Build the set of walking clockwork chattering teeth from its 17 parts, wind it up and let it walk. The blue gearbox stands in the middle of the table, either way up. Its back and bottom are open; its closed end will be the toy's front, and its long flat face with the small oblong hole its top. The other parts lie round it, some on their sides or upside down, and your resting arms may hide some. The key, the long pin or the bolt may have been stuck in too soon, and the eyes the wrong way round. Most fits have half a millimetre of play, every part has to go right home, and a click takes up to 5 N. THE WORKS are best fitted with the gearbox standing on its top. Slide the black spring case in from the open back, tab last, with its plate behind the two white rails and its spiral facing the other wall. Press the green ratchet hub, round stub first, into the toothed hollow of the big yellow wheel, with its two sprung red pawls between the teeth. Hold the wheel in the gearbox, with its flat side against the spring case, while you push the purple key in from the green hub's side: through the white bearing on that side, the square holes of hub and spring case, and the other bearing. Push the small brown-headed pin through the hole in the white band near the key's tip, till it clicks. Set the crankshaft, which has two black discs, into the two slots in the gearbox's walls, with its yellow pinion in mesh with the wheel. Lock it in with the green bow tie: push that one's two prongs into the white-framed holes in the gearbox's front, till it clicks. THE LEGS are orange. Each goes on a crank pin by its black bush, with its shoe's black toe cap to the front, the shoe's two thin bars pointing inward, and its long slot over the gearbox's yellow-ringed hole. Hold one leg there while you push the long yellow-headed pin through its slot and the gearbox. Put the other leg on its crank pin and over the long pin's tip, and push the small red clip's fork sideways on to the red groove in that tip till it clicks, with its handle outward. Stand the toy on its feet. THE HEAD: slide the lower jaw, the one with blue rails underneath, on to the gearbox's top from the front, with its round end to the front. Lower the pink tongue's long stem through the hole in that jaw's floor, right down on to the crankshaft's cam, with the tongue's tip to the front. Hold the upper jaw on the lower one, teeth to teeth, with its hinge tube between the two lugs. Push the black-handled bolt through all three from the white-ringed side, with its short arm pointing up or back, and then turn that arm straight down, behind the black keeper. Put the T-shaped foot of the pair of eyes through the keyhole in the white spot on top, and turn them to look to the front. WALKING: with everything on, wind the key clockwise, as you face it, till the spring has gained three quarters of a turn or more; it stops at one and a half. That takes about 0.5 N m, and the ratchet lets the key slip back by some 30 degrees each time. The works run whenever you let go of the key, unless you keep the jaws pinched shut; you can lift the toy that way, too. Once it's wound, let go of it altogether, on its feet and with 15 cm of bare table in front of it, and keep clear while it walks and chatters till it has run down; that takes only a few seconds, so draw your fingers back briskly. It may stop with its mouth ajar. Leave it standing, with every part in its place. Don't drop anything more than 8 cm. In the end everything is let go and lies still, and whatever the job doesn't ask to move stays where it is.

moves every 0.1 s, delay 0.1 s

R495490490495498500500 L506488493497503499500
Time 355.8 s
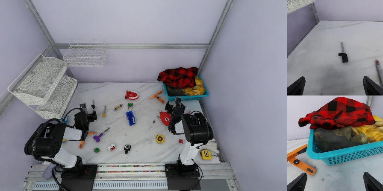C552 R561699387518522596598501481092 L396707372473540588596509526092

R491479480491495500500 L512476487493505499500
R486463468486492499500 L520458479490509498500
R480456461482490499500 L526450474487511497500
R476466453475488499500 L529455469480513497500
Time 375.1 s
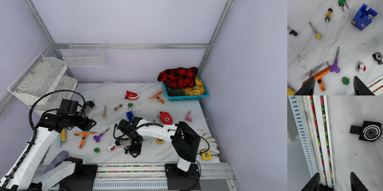C552 R488705297492594466505535594049 L425673334525587543586500449061

R509499489493499496500
R509499489494499496500
R508499491494499496500
R507499492496500496500
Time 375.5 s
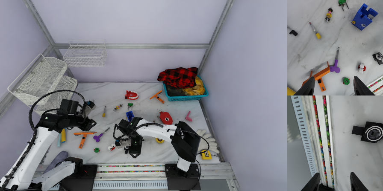C552 R488705296492593464504537593049 L425673334525587543586500449061

R506499495497500497500
R503499497
hold
hold
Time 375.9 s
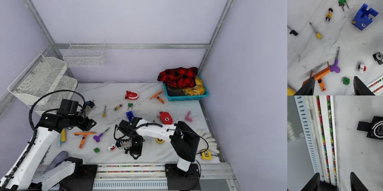C552 R489705294494592460505540592049 L425673334525587543586501449061

hold
hold
R506496507503504501500 L510509495496498501500
R513492512506509502500 L521518490492496502500
R521487518508513503500 L531526486489494503500
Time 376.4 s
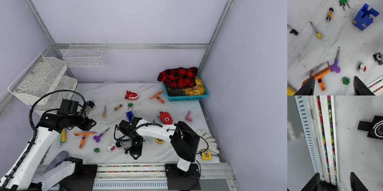C552 R490704294494592460506540592049 L426673334524587542587501450061

R526484522510516504500 L531532485487491504500
R524486523511515503500 L525534486486488505500
R524489522511515502500 L524534487487486505500
R525491521511515501500 L525534487487486505500
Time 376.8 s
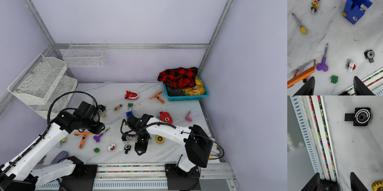C552 R496699299485594468517534593049 L438680329520593531587497451061

R527490522511516500500 L527534486487487505500
R528489523511516501500 L527535485487487506500
R528489523511516501500 L528534485487488506500
R529491521510516500500 L529531485488488505500
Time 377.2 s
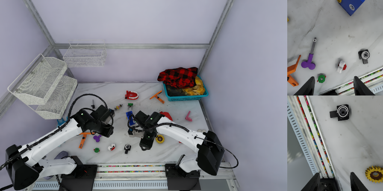C552 R503694305478595479529527592049 L448690324512597519591496459061

R528490521510516500500 L530528486489488505500
R528490521510517500500 L532525486489489504500
R528491521510517500500 L532525485489489504500
R529490522511517500500 L532526483487490504500
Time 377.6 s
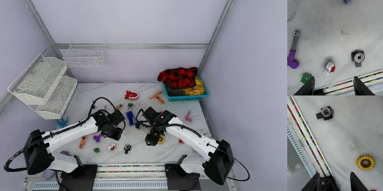C552 R510689311473596491543520588049 L458699321505600508594498467061

R529490523511517501500 L532527481486490504500
R528490522511516501500 L530525480486491504500
R530489524512518501500 L529525479486491504500
R533486526513519501500 L528524478486492505500
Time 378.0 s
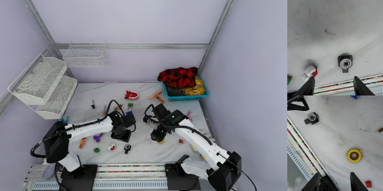C552 R518685317470595505556514582049 L469707318501600497597498475061

R526491521510515500500 L518518481489493504500
R527489522511516501500 L507511485492496503500
R527487524511516501500 L497504488495497503500
R524488523511515501500 L495502490496498503500
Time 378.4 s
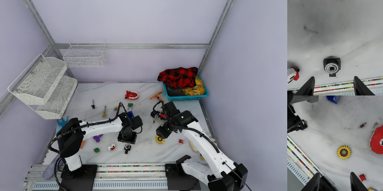C552 R526681322470594517569509572049 L477712315500599490598498481061

R522486522512513501500 L494502490496499503500
R518485522512512501500 L494502490496500503500
R519484523513512502500 L494502491497500503500
R517484524513511502500 L494502492497501503500
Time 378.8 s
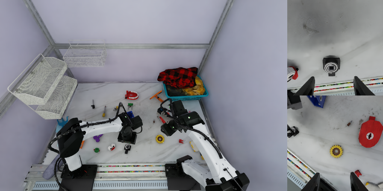C552 R532679326472593525578507563049 L477712314500599489598498482061

R510485521512507501500 L494502494498501503500
R508486520511506501500 L495502496
R507486519511506501500 L496502498
R508485520512506501500 L497502499
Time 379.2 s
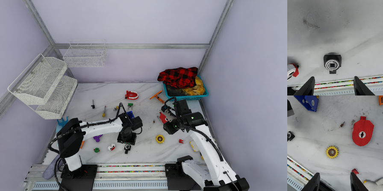C552 R536677328473591530582506557049 L476712313498599487598499482061

R509485520512506501500 L498502499
R509484520512506501500 L498502499
R509484520512506501500 L499502499
R507484519512505501500 L499502499
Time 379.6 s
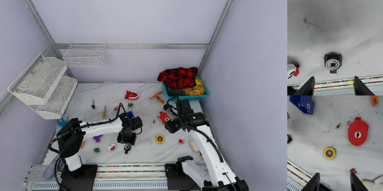C552 R538676330474591533584505554049 L475712313498599487598500482061

R504485517511504501500
R503486515510503501500
R502487515510503501500
R502488514510503501500
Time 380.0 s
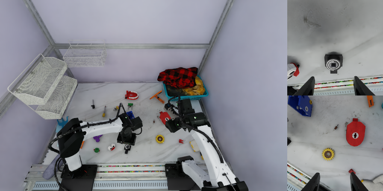C552 R539676331474590535585504552049 L475712312497599486598500482061

R502488514510502501500
R502490513508502500500
R502494510505502500500
R501497506503501499500
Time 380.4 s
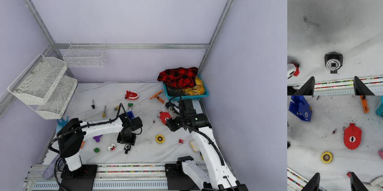C552 R539673333474587541586502551049 L475712312497599486598500482061

R501499504
R501500502
hold
hold
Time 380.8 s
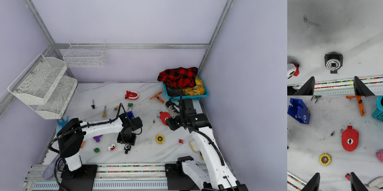C552 R539672334475586543586500551049 L475712312497599486598500482061

hold
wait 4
L499509499
L498515497499501500500
L498515497
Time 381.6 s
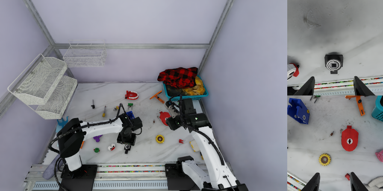C552 R540673335475587543586500550049 L475714312497599486598501482061

L502514499
L504511501
L504511501
L504510500
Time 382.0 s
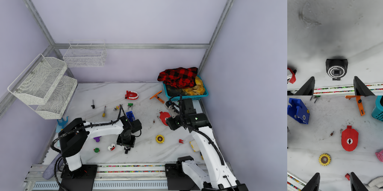C552 R540673335475587543586500550049 L473718311496599485598502481061

L504509500
L504509501
L503509501
L503508501
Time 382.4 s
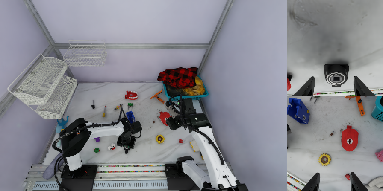C552 R540673335475587543586500550049 L474722310496599485598501481061

L503504501
L504501502
L503500502
L502500501
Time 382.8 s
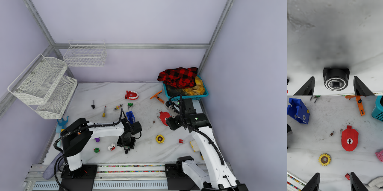C552 R540673334475587543586500550049 L474723310496599485598501481061

L502500501
hold
hold
hold
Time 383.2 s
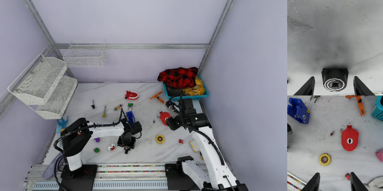C552 R540673334475587543586500550049 L474723310497599486598500481061

L500500500499500500460
L500500500499500500460
L500500500499500500460
L500500500499500500468
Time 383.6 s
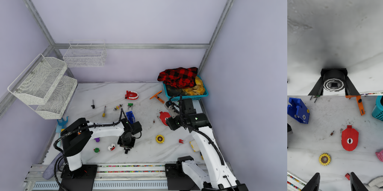C552 R540673334475587543586500550049 L474723310497599486598500481033

L500500500499500500468
L500500500499500500468
hold
hold
hold
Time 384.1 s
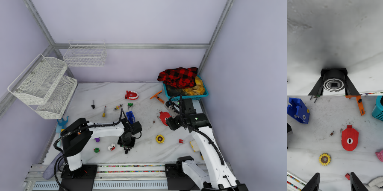C552 R540673334475587543586500550049 L474723310497599485598500481033

hold
R491500500502502504487 L500489500
R481500500504505508487 L500478500
R469501501508508514493 L501469506502499496490
R464503503510511517500 L502463513504497492490
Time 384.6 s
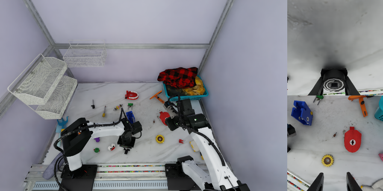C552 R536672333472585544586503550037 L474722310496599483598500480033

R461502506511515519500 L503459521506495485490
R459499511513517521500 L505455529508493479490
R458496515514519523500 L508455534509493475490
R459494517515521524500 L509457534510493473490
